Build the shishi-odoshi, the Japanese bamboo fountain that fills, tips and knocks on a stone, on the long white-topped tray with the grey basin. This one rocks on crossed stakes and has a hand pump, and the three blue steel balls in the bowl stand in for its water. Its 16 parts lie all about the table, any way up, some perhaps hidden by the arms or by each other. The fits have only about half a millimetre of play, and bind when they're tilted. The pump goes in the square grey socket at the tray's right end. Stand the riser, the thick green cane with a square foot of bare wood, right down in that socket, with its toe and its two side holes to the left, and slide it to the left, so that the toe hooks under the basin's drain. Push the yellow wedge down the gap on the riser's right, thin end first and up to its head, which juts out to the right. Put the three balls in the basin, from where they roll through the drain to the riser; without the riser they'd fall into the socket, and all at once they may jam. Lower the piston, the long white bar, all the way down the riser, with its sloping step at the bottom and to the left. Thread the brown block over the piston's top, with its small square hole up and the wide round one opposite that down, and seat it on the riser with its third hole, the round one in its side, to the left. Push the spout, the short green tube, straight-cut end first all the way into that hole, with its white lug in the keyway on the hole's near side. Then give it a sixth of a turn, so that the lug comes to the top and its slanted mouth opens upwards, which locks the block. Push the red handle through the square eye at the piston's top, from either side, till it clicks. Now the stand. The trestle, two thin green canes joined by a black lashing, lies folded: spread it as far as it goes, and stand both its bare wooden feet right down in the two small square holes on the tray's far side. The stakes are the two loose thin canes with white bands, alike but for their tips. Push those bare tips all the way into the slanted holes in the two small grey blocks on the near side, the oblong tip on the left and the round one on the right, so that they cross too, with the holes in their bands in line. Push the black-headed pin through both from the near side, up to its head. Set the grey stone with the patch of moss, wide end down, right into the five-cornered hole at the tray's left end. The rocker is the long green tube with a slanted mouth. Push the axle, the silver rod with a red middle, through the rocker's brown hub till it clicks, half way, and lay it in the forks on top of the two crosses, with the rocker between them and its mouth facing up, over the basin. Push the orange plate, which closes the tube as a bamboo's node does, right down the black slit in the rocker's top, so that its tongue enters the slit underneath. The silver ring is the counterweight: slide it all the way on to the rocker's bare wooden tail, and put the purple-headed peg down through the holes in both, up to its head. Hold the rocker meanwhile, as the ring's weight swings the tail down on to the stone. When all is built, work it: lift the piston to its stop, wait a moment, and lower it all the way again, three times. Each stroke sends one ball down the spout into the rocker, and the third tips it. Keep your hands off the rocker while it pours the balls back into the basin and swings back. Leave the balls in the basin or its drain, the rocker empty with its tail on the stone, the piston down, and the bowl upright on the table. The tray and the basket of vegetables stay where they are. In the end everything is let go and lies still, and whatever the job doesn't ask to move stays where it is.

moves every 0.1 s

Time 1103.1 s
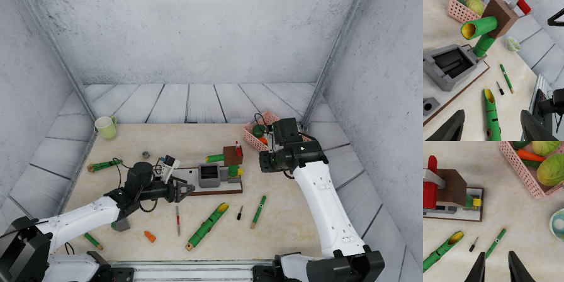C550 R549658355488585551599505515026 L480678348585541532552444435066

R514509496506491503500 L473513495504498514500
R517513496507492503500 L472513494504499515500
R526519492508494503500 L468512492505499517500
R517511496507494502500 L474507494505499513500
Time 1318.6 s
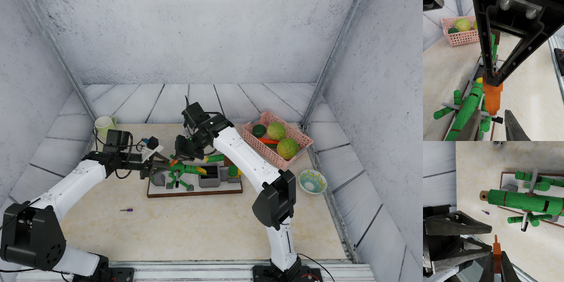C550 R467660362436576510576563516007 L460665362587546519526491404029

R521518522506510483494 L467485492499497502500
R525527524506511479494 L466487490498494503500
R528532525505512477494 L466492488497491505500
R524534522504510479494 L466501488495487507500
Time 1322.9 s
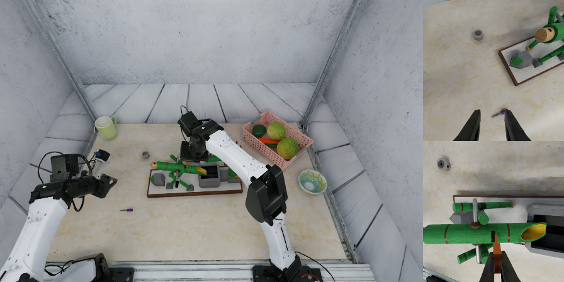C550 R476678373465590526594535507007 L409675353525577559593498463029

R498494499503499501494
R498496498
R498497498
R498499498
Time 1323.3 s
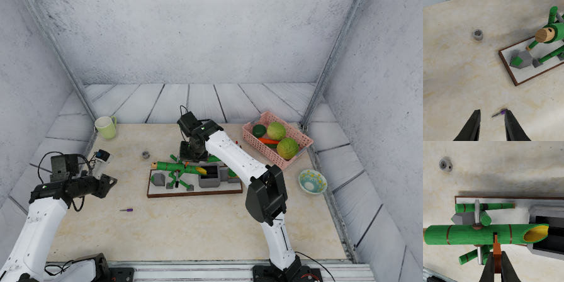C550 R475678374464589527593535508007 L409675353525577559593498463029

R499500498
R499500498
R500498498
R501497498
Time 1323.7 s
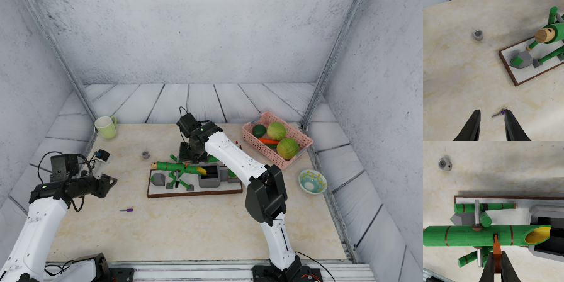C550 R475680373464589527593535508007 L409675353525577559593498463029

R501497498
R501497498
R501497497
R501496497
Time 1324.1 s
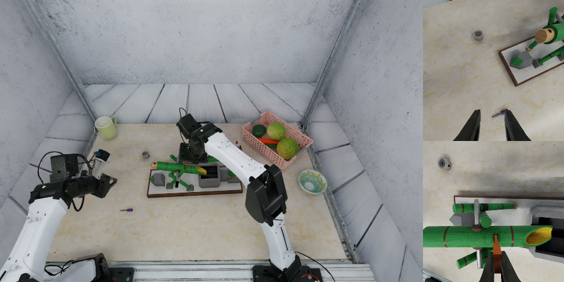C550 R475680373464589527593535509007 L409675353525577559593498463029

R502495498
R502494498
R502494499
R502494499
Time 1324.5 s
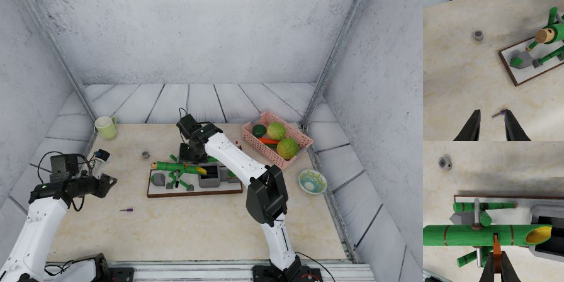C550 R475680373464589527593535509007 L409675353525577559593498463029

R501496499
hold
hold
R499502500
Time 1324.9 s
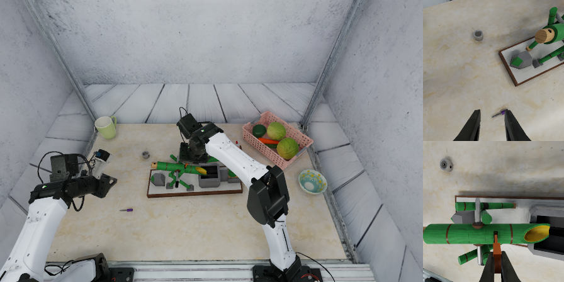C550 R475679373464589528593535509007 L409675353525577559593498463029

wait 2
R499502500
R499503500
R498506500
R497509499
R496511500
R496512500
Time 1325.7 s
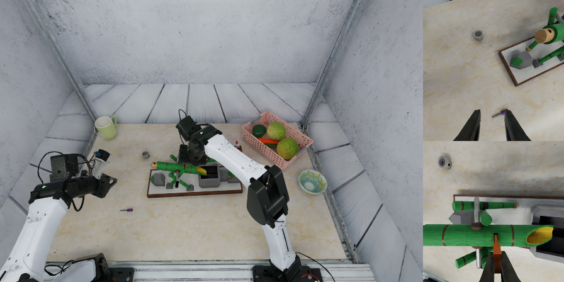C550 R474681372464589528593535510007 L409675353525577559593498463029

R495514501
R494517500
R495515500
R495514501
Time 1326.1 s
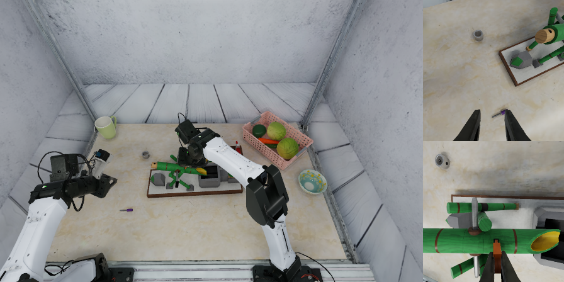C550 R473685372464589529593535510007 L409675353525577559593498463029

R497513500498500499494
R497515498
R498515498497500498494
R498516497497500498494
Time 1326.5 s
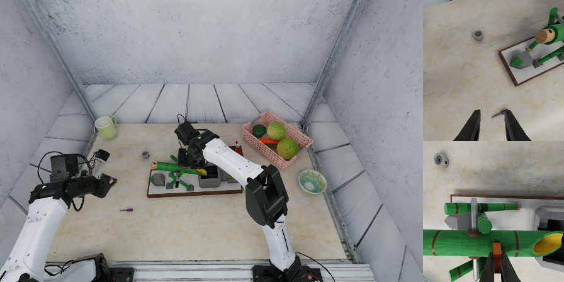C550 R473686372464589529593535510007 L409675353525577559593498463029

R498514498497500498494
R499514498497500498494
R499507500498500499494
R499501503500500500494
R499501503
R499502503
R499502503
R499502502
R499502503
R499502502
R499502502
R499502502
R499501502
R499501502
R499502502
R499502501
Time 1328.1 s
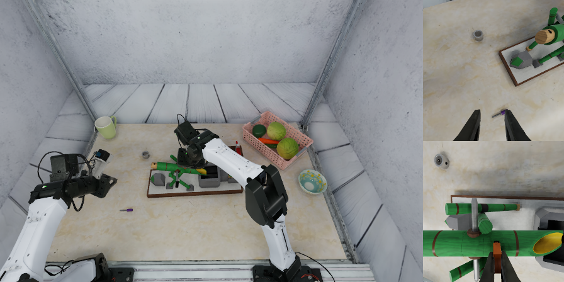C550 R473686372464589529593535510007 L409675353525577559593498463029

R499502501
hold
hold
hold
R499501500500500501514
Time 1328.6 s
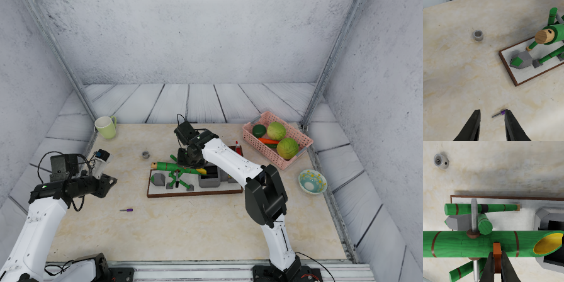C550 R472686373464589529593535510008 L409675353525577559593498463029

R499501500500500501514
R500501500500500500512
hold
R501502499
